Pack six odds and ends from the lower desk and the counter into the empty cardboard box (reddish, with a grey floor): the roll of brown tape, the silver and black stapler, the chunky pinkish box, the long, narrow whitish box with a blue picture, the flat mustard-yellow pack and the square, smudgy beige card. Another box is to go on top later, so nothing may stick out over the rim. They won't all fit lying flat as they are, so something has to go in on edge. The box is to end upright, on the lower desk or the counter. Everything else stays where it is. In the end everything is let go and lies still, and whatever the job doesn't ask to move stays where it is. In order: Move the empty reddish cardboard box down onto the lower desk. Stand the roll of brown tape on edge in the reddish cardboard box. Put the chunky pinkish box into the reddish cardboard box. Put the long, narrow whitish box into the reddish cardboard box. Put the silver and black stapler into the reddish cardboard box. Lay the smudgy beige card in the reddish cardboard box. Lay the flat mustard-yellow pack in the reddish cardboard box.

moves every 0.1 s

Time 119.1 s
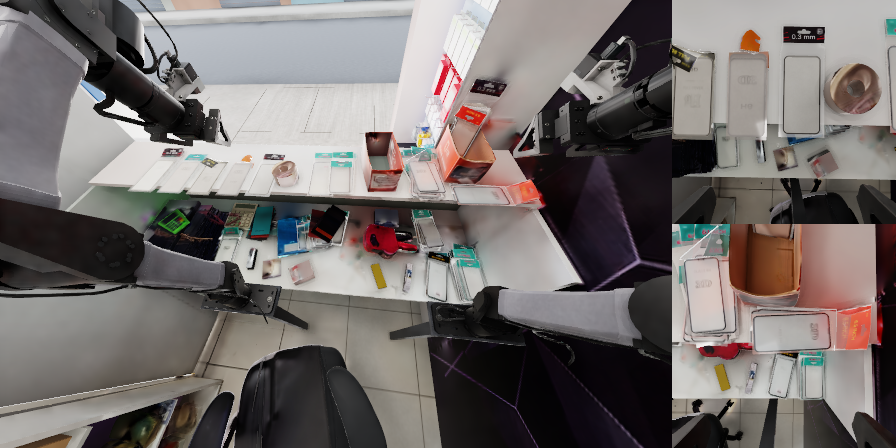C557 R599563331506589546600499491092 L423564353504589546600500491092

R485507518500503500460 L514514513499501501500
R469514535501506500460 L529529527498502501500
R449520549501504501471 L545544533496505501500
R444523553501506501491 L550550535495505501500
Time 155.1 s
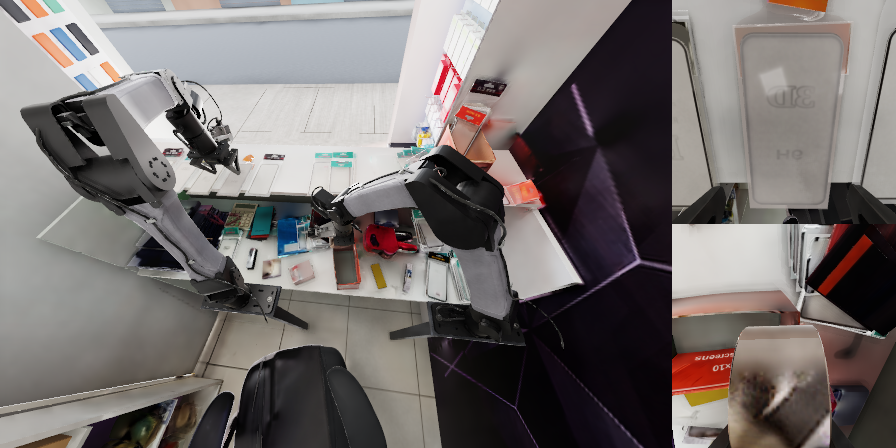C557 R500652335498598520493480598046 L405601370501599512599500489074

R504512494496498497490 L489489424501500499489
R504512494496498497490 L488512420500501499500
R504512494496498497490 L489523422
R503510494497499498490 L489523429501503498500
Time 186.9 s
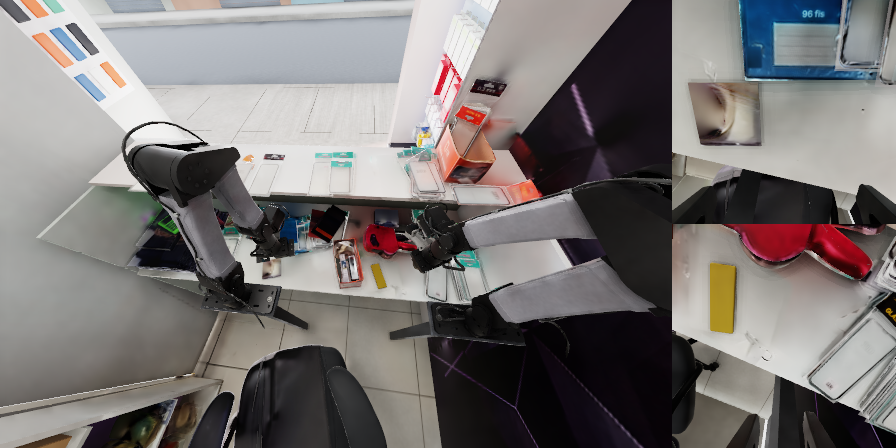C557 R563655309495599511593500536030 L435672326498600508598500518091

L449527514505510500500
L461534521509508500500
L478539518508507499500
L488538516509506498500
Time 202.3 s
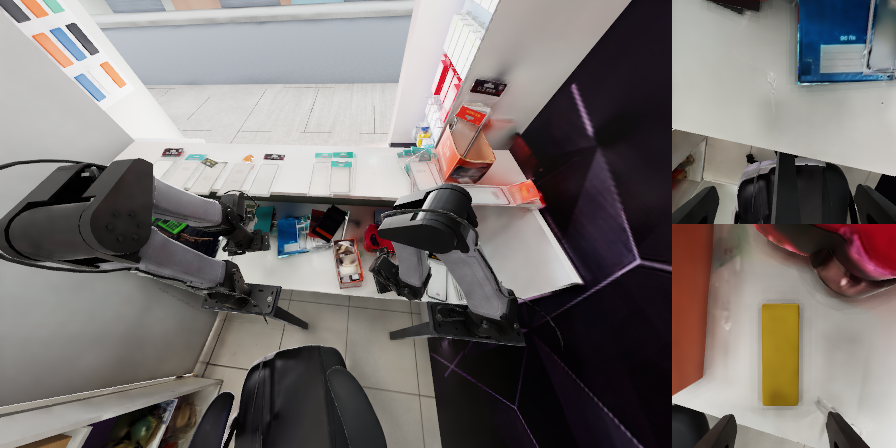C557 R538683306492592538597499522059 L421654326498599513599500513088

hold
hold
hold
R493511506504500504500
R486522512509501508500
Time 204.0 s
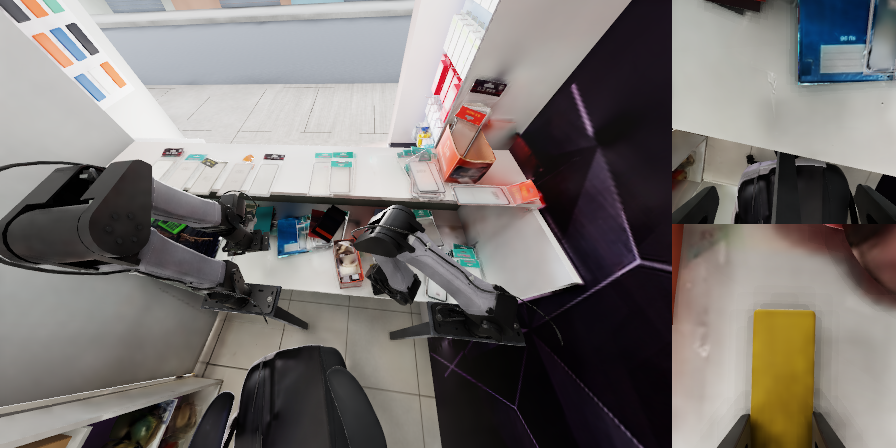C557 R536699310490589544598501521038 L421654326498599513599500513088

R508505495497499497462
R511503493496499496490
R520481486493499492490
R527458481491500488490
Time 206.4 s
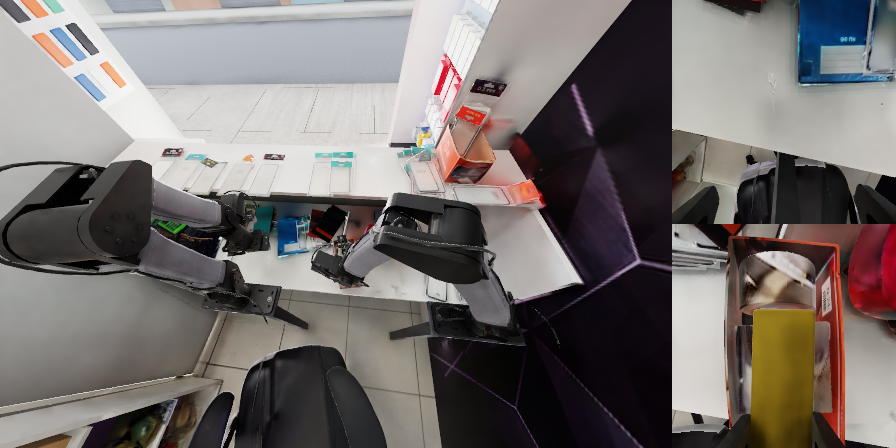C557 R504669314503589545599491512038 L421654326498599513599500514088

hold
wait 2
R496505509500499502490
R492510518500499504490
R492517516500499505490
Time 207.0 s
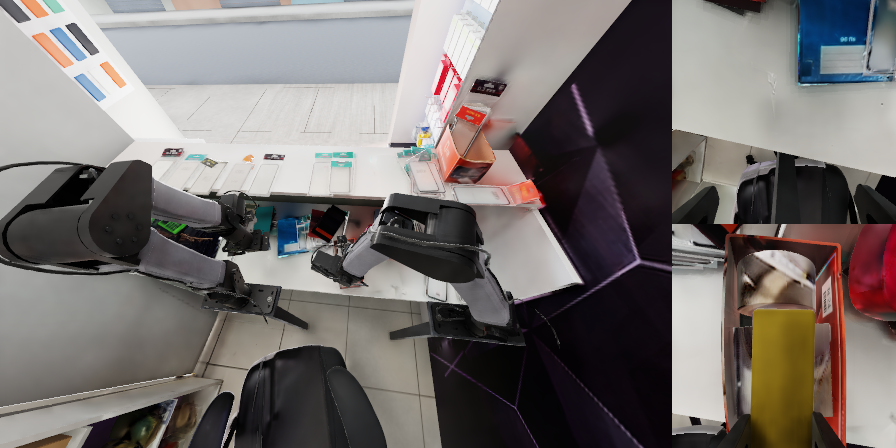C557 R504670314504589545599489513038 L421654326498599513599500514088

R492521513501499505490
R491521507500499505490
R490520504500498505490
R490515504500498505490
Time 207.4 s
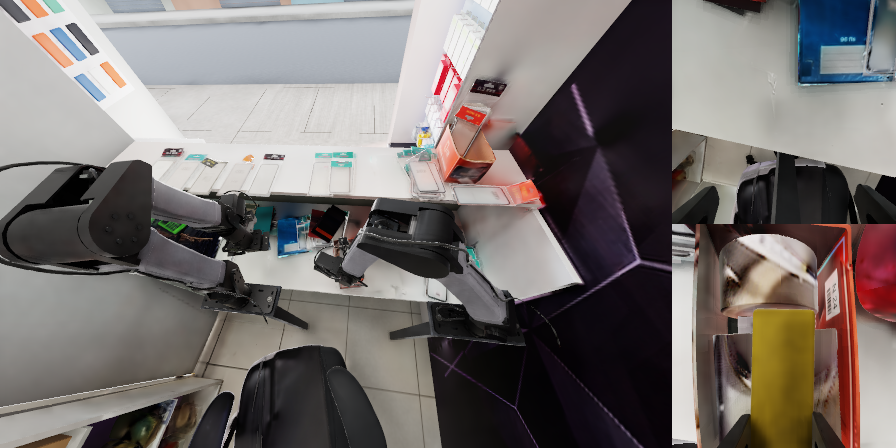C557 R505678316505589545599488511038 L421654326498599513599500514088

R490512504500498505490
R491506503500498504490
R491502503500498504490
R494502499499498502514
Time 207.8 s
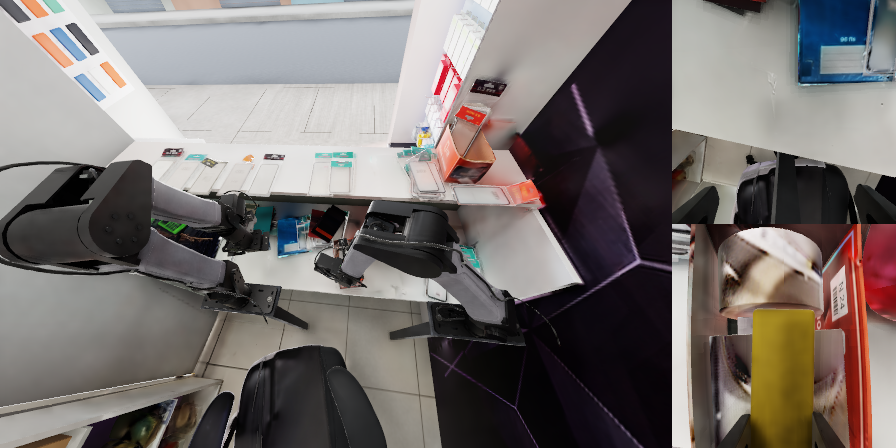C557 R505680316505589545599489511038 L421654326498599513599500514088

R496502497499498501507
R499501497498498500506
R500499497
R505484497497498499500
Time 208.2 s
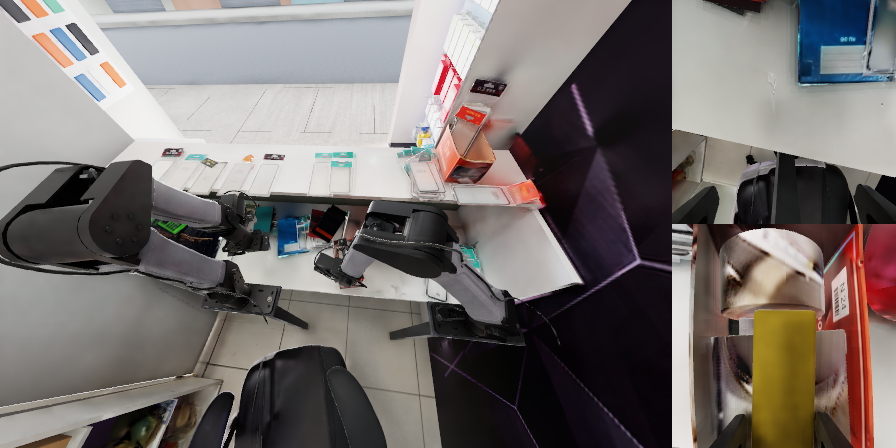C557 R504680316505589545599489511045 L421654326498599513599500514088

R510468496496499498500
R512449496496497500500
R509435496496496503500
R525442493494493507500
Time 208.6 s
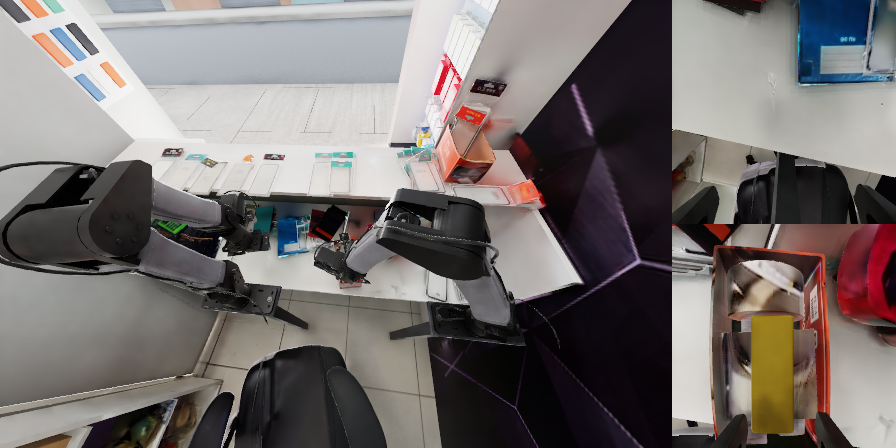C557 R506666316503589545599490513045 L421654326498599513599500514088

R543457490491491509500
R565474483488490506500
R564480482488490507500
R553481482489490508500
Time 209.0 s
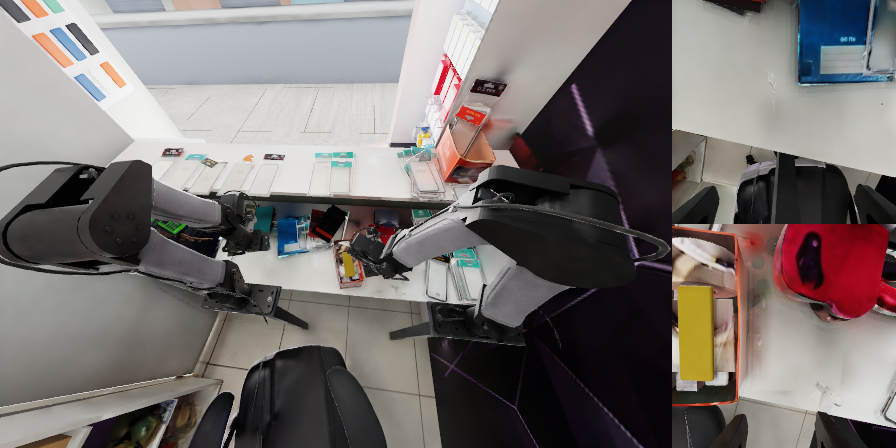C557 R531656311503593536598491516045 L421654326498599513599500514088

R546483482489490507500
R534486485491491506500
R529490486492492505500
R518494489494494504500
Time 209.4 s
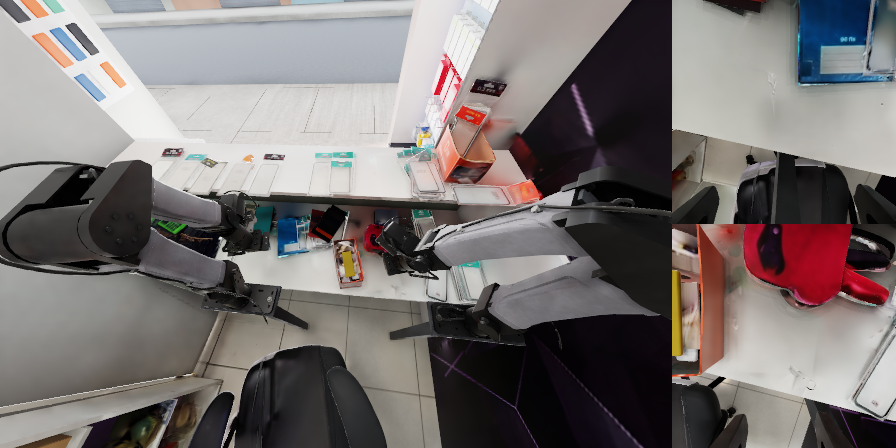C557 R543651310498595532598495519045 L421654326498599513599500514088

R511496492496497504500
R502499493497497504500
R500500493497497504500
R499500493497497505500
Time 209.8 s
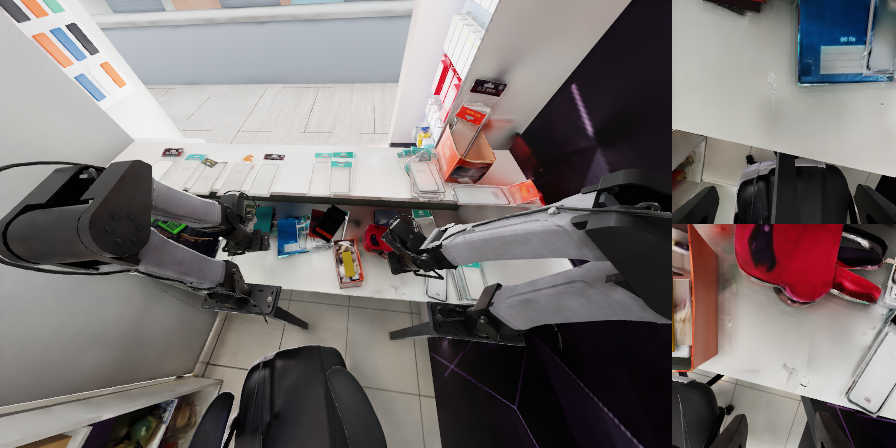C557 R545650310499595531598495519045 L421654326498599513599500514088

R499500493497497505500
R499500493497497505500
R498500493497497505500
R497500495498498504500
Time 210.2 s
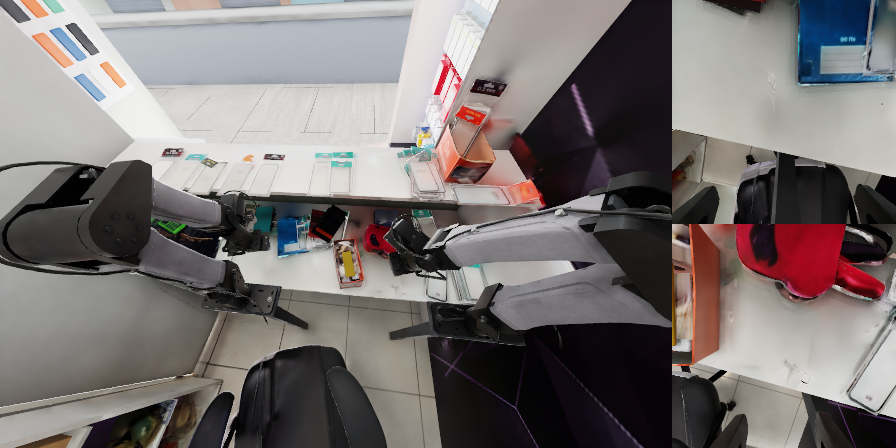C557 R545650309496596529598498520045 L421654326498599513599500514088

R497500497499499503500
R498500499
hold
hold
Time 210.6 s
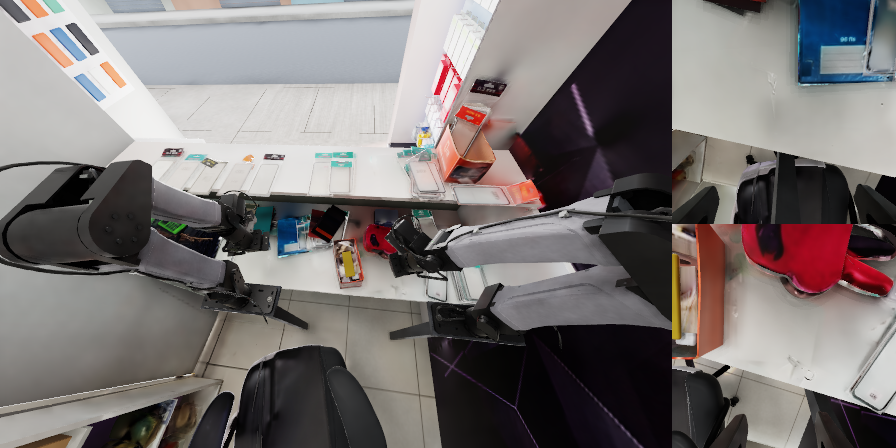C557 R545651308494596528598500521045 L421654326498599513599500514088

hold
hold
hold
hold
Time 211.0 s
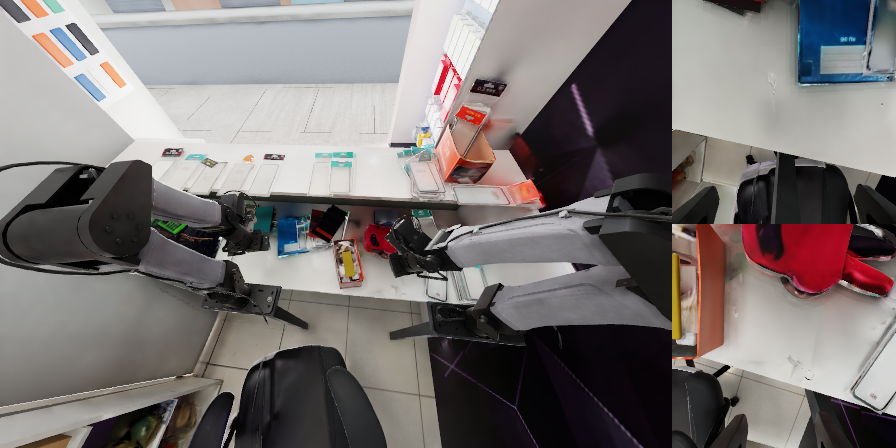C557 R545651308494596528598500521045 L421654326498599513599500514088

hold
hold
hold
hold
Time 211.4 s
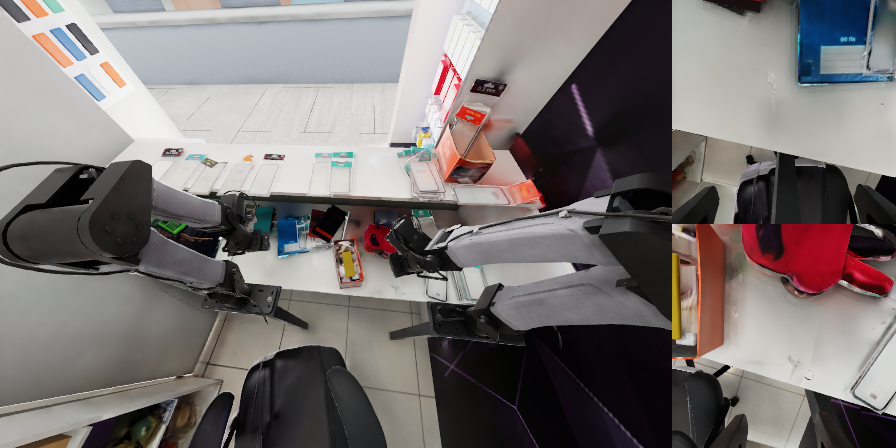C557 R545651308494596528598500521045 L421654326498599513599500514088

hold
hold
hold
hold
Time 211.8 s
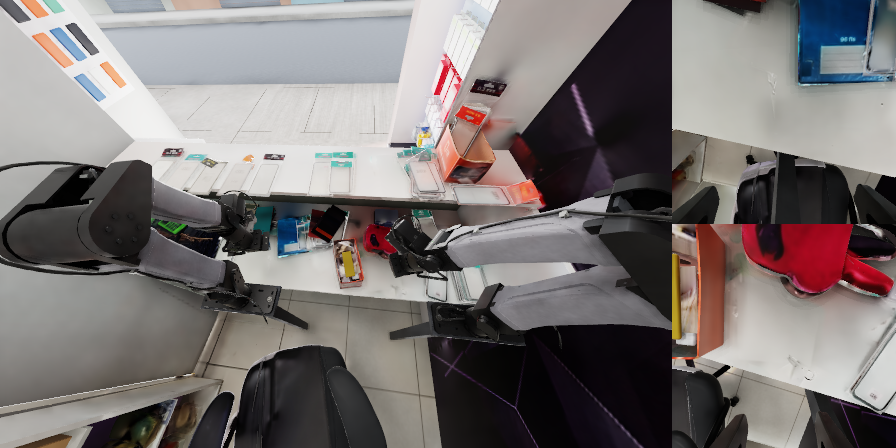C557 R545651308494596528598500521045 L421654326498599513599500514088

done
